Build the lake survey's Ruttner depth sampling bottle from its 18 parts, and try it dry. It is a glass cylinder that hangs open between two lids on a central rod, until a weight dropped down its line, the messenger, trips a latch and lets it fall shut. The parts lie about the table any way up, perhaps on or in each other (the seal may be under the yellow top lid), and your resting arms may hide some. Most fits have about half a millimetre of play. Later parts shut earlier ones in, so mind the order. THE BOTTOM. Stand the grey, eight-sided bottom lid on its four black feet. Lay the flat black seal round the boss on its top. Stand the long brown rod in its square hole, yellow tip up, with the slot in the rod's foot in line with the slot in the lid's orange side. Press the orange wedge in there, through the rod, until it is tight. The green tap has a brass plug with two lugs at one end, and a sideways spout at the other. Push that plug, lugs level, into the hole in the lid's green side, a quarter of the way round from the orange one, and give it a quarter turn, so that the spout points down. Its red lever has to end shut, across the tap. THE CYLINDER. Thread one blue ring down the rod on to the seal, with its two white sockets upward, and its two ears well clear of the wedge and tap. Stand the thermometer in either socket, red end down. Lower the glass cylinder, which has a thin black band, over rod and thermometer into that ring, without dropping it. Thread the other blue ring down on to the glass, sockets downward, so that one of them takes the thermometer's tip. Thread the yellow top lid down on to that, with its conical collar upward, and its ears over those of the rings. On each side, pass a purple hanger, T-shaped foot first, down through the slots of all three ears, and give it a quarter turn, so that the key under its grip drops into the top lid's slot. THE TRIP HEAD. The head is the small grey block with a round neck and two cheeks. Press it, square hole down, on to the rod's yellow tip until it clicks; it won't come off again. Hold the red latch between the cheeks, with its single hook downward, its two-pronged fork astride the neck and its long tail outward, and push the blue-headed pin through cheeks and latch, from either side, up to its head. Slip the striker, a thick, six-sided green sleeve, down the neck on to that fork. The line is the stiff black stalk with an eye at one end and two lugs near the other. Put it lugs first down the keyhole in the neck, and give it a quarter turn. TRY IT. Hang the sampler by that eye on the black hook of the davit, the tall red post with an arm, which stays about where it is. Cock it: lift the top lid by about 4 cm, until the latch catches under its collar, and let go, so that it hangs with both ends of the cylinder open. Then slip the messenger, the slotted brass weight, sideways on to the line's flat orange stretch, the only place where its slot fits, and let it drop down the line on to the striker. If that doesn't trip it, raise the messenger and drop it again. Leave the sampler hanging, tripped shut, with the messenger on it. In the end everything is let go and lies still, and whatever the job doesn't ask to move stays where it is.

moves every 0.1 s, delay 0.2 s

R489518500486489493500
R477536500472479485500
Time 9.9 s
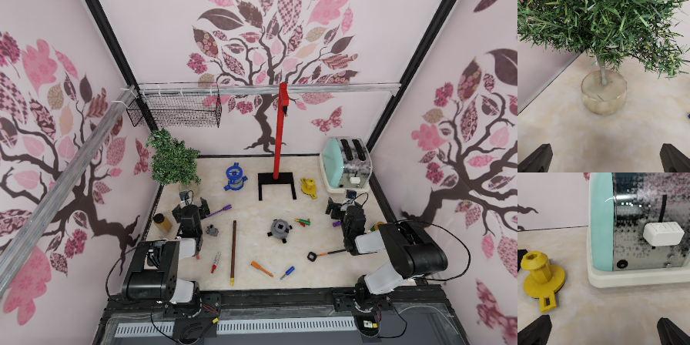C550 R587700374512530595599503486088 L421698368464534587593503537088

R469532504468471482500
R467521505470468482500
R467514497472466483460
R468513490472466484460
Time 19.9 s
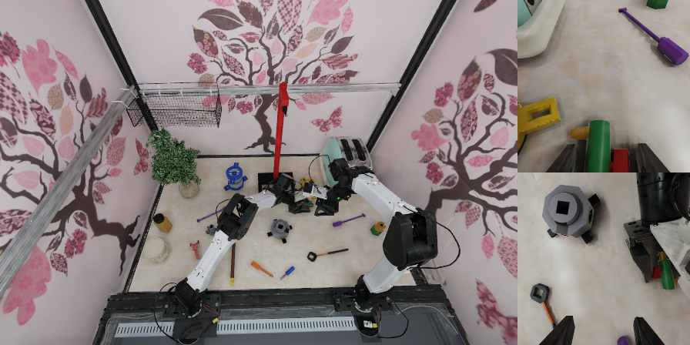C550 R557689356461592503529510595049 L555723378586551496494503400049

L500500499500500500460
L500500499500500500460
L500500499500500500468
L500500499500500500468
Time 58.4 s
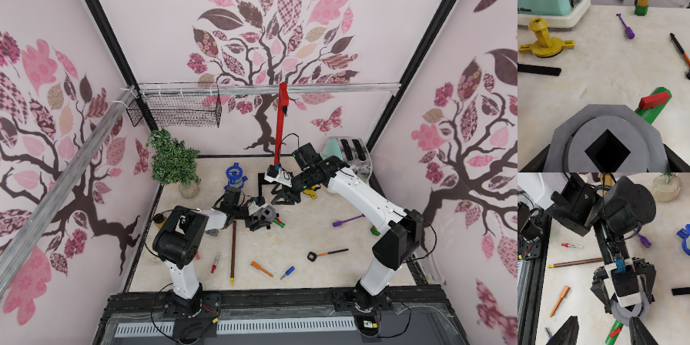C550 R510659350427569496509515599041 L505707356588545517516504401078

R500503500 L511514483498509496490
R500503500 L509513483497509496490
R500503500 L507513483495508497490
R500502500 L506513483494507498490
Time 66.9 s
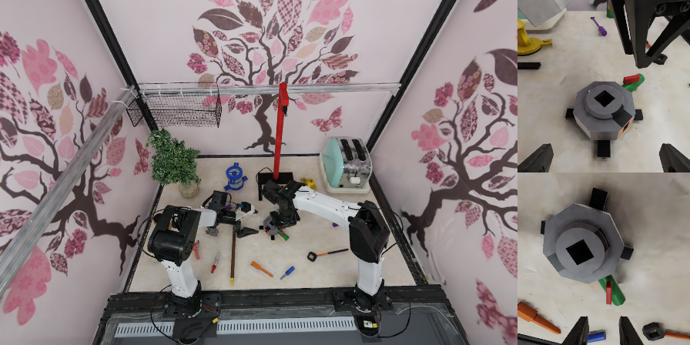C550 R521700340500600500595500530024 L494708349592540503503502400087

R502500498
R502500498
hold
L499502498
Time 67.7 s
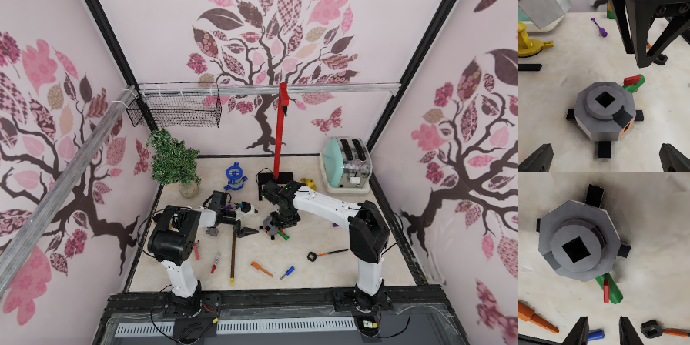C550 R521700340501600500595499530024 L494707349592539504503503400087

R497506504503500502500
R494511507506500504500
R495518505506499503500
R495519504506499504500
R495516504505499504500
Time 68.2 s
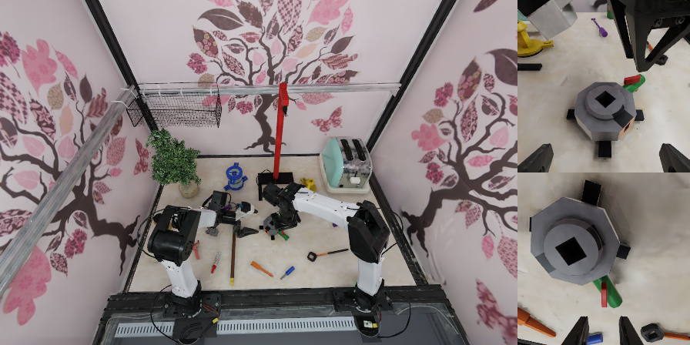C550 R522703339502600500595498530024 L494707349592539504503503400087

R495514505504500504500
R494509507504500503500
R495507506503500503500
R496505505503500502500
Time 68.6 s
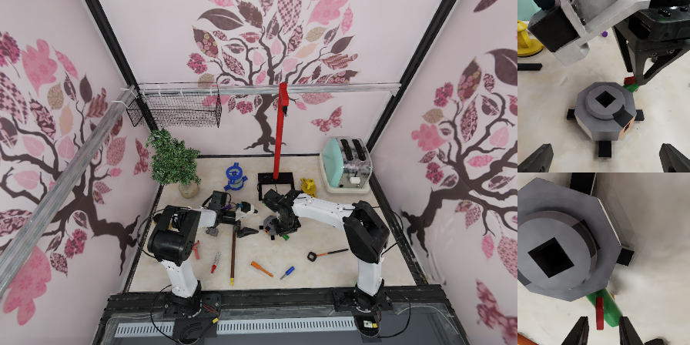C550 R523710338502600501595498531024 L494707349592539504503503400087

R497504504
R497502504
R496501504
R497501503
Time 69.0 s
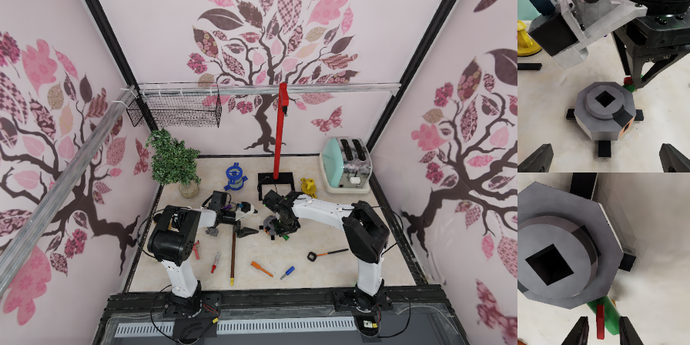C550 R523711339501600502595498531024 L494707349592539504503503400087

R497501503
R498502502
R498501502
hold
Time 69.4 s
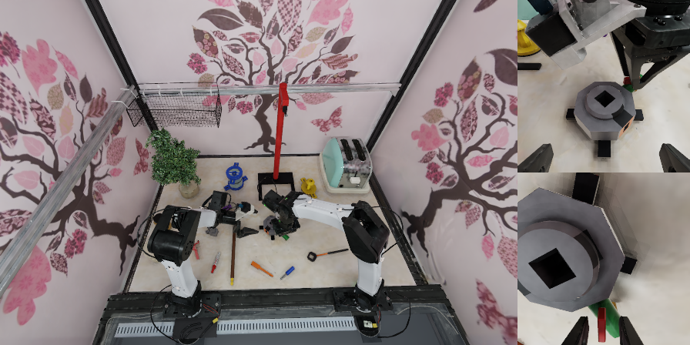C550 R522711339500600503595499531024 L494708349592539504503503400087

hold
hold
hold
R500500500499500500475
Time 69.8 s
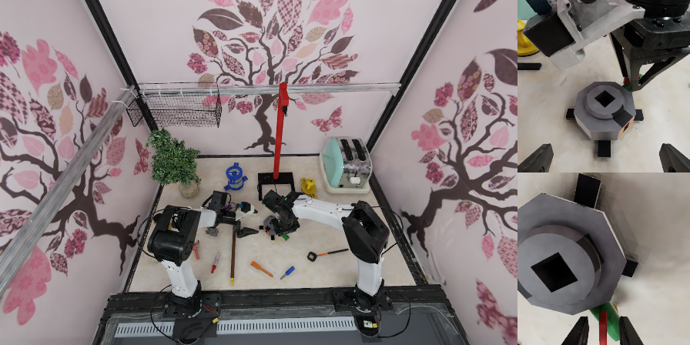C550 R522712340500600504595499531024 L494708349592539504503503400087

R500500500499500500475
R500499500500500500492
R500499500500500500495
R500499500500500500495
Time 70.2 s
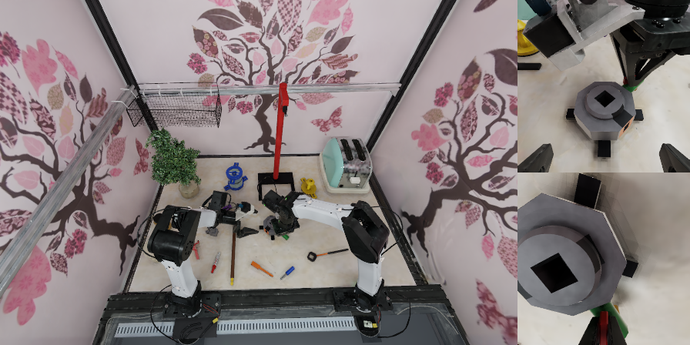C550 R522712340500600504595499531005 L494708349592539504503503400087

R500500500500500500495
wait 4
R500500500499513501495
R500500500499526502495
R501500500499536502495
R501500500498542502495
R501500500498545503495
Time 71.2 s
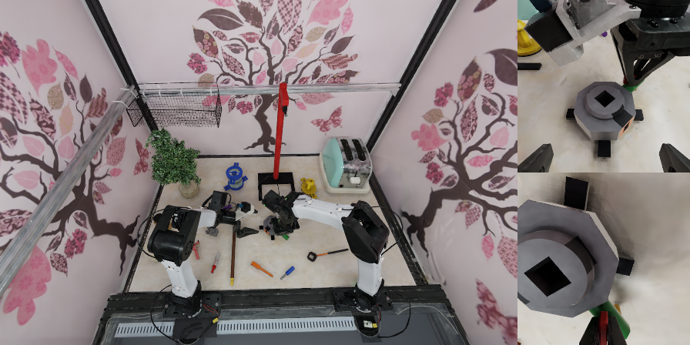C550 R522712340500600504598499518005 L494708349592539504503503400087

R501500500498546503495
R501500500497547503495
R501500500497547503495
R501500500497547503495
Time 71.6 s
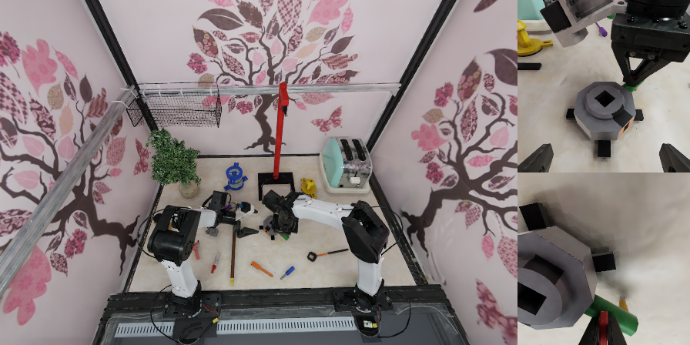C550 R521712340500600503597501477005 L494708349592539504503503400087

R501500499497547503495
R500500499497535502495
R500500499498522502495
R501499500498512501495
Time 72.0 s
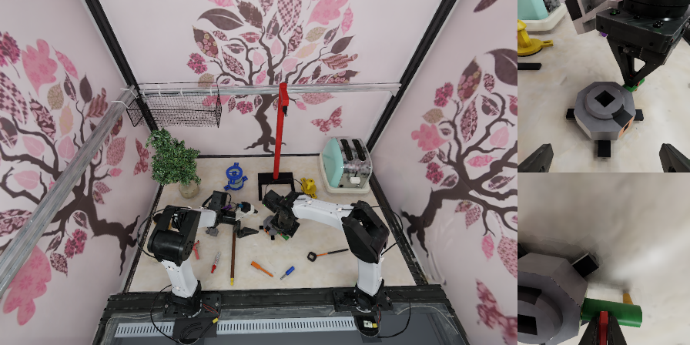C550 R521712340499600503576502435005 L494708349592539504503503400087

R501499500498506501495
R501499500498504501495
R501499500499503501495
hold
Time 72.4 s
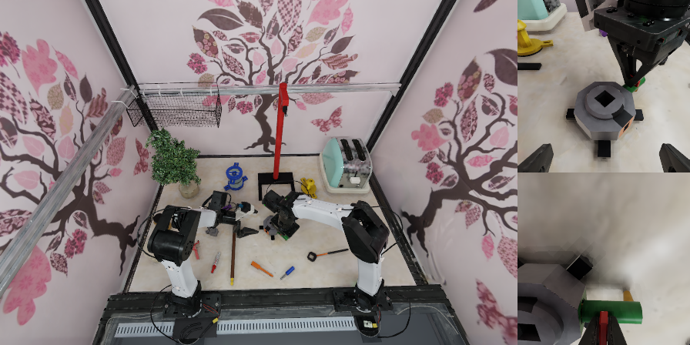C550 R520712340499600502570503429005 L494708349592539504503503400087

hold
hold
R500499500499500500515
R501500500499500500515
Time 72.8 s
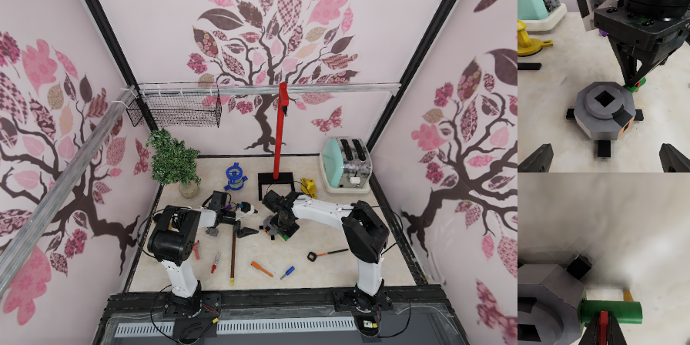C550 R520712340498600502569503428005 L494708349592539504503503400087

R501500500499500500512
R501499500
hold
hold
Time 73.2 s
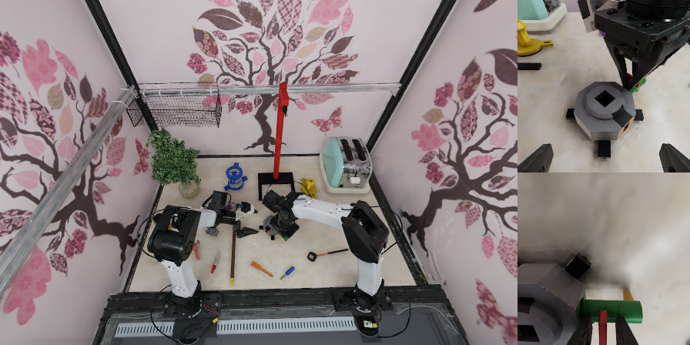C550 R520712340498600501569502427018 L494708349592539504503503400087

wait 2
R502492498500497498500
R504485495500495497500
R498476503504490500500
R493471511508486504500
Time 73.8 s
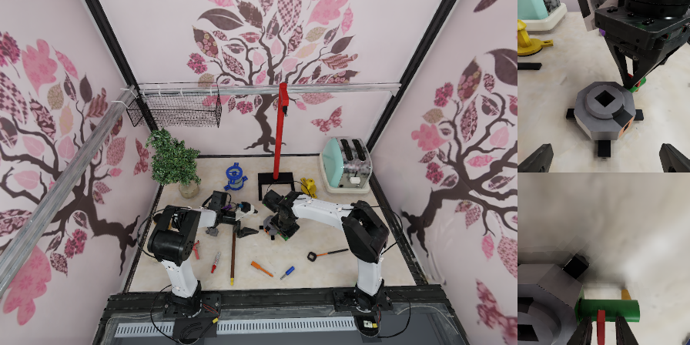C550 R521711339499600500569501428018 L494708349592539504503503400087

R496467532518479510526
R502463550528474515526
R515468562536471516514
R522475566540469514500
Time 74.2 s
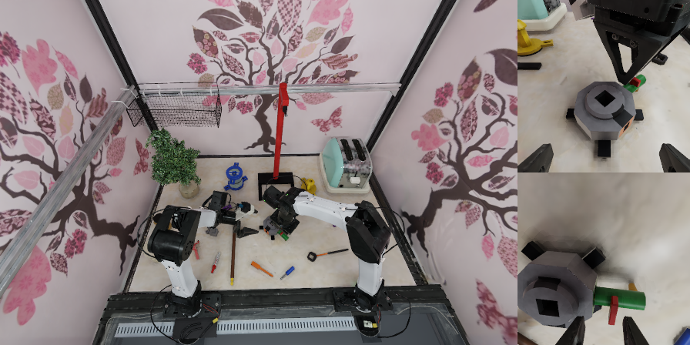C550 R520705343494600505577508437037 L494708349592539504503503400087

R528485565543469508500
R530489566545469505500
R529487565547470501500
R528481566549472498500
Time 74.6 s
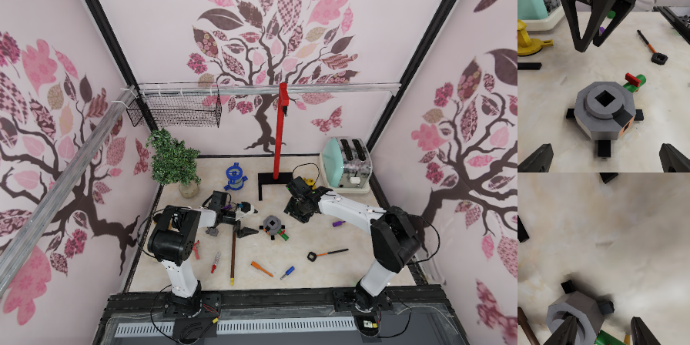C550 R533704359479593529587531462044 L494708349592539504503503400087

R521473566551474495500
R518467566553475492500
R517462561554477489500
R519463556553479486500
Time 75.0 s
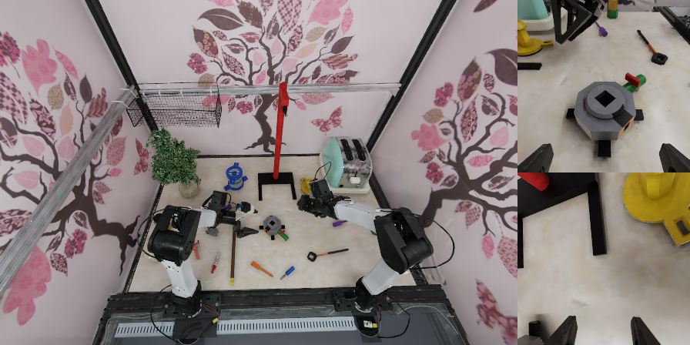C550 R547708374473580554593535493044 L494708349592539504503503400087

R524466544550482483500
R526465537549484482500
R521478531538489485500
R514492529528492489500
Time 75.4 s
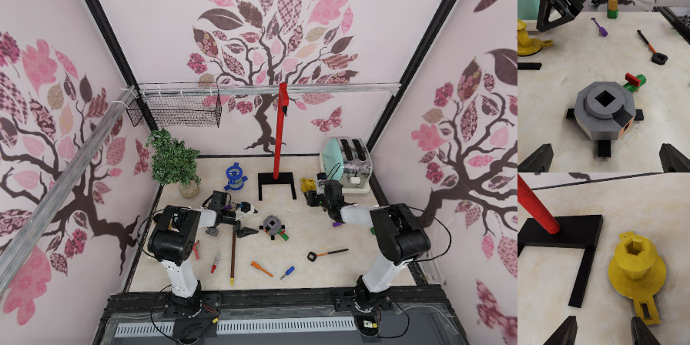C550 R558706388472558576596520521044 L494708349592539504503503400087

R502499524519494493500
R495499521514495497500
R493486518513496499500
R493475516514497501500
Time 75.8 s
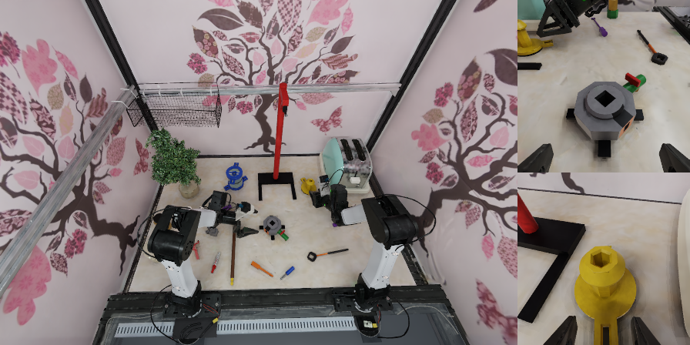C550 R564713394473550583596505528044 L494708349592539504503503400087

R494473511513497501500
R494477508511497501500
R494479507510497501500
R495480507509498501500
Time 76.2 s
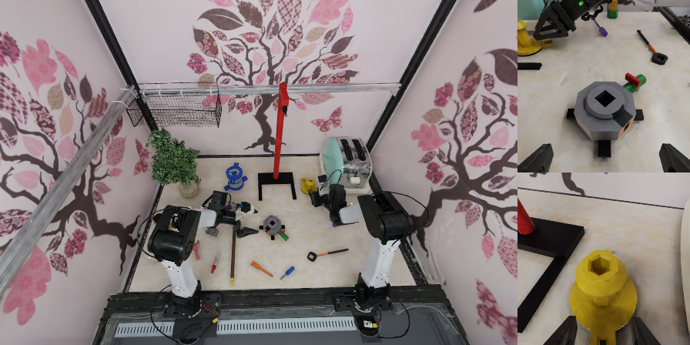C550 R564713397472547584595503530044 L494708349592539504503503400087

R495481506509498501500
R496485505507499501500
R497488503505499501500
R498493502
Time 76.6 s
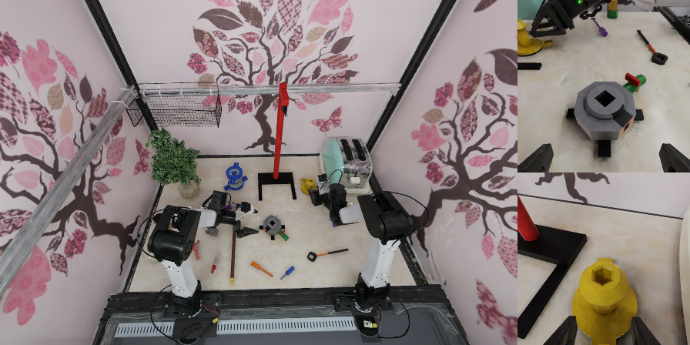C550 R563710398471542586595502531044 L494708349592539504503503400087

R500496500
R500498500
hold
hold
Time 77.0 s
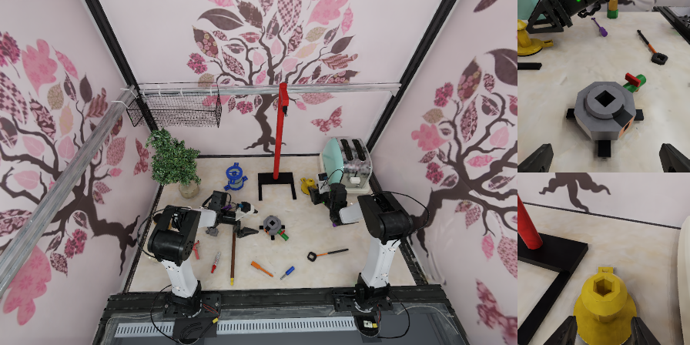C550 R563709399470540587595502532044 L494708349592539504503503400087

R499502504
R498506508
R496510514
R495518517
R494524514497501499500
R494525511497501499500
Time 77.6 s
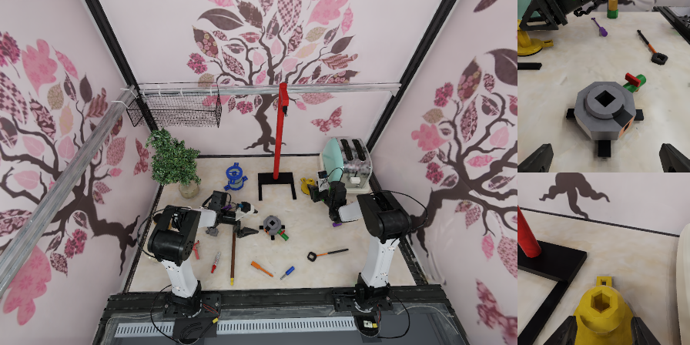C550 R562707402470537588595501532044 L494708349592539504503503400087

R495521508497501499500
R496518507
R498514504
R499512502
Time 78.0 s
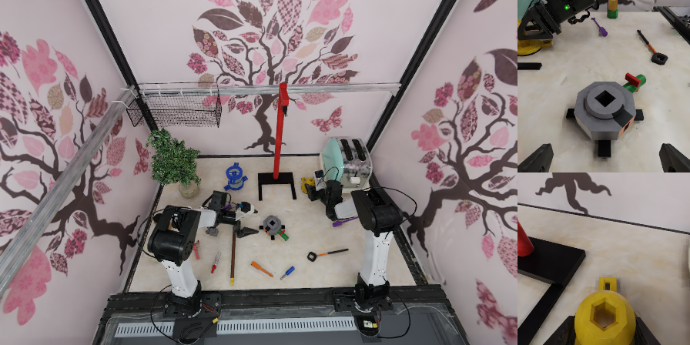C550 R560712406469538587594501533044 L494708349592539504503503400087

R499512500
R499511500
R499512499498501499460
R500512499498501499460
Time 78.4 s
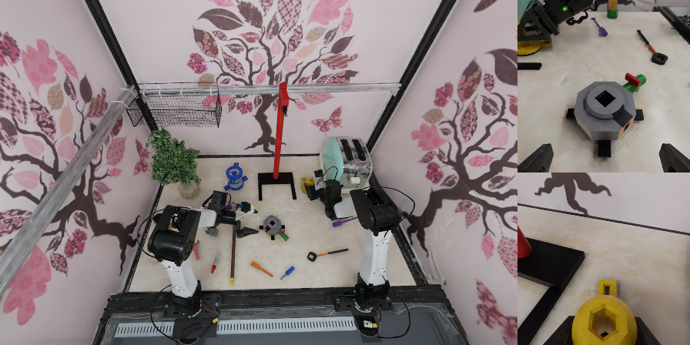C550 R560712407469538587594501533044 L494708349592539504503503400087

R499512498497501499460
R500512498496500500460
R501512497496500499460
R501512496496500499490
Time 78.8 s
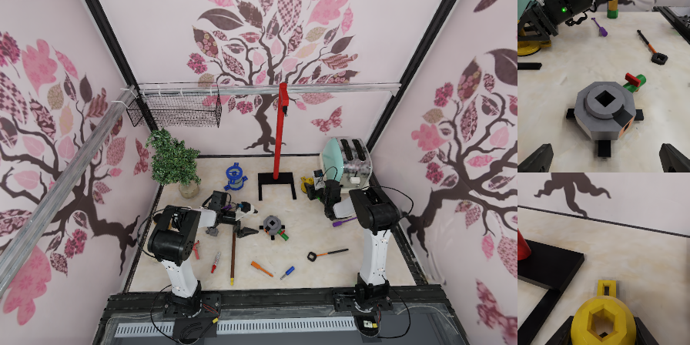C550 R560712408470537588595501532042 L494708349592539504503503400087

R501511495496500499490
R501511495496500500490
R501511496496500500490
R501511496496500500490
R501510496496500499490
R501511496496500499490
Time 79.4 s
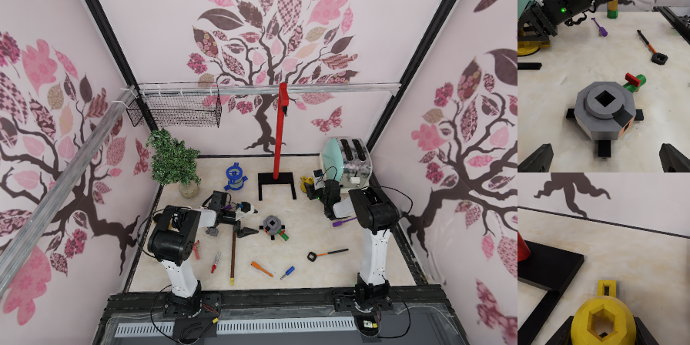C550 R559712408470536588595501532042 L494708349592539504503503400087

R501511495496500499490
R501511495496500499490
R501510496496500499514
R501510496496500499512
R501510495496500499511
R500497499
R499487502504500501500
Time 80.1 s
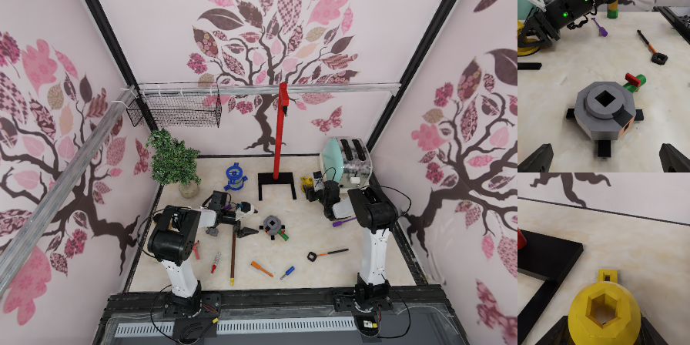C550 R560717407470542586595502532053 L494708349592539504503503400087

R499487502504500501500
R499488502504500501500
R499488502504500501500
R502481497504500501500
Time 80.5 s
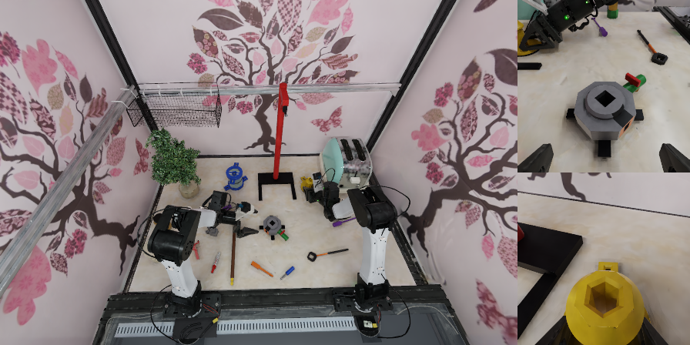C550 R560718406471543585595502532053 L494708349592539504503503400087

R504474491504500501500
R505471485503499501500
R507470484503499500500
R509469484504500500500
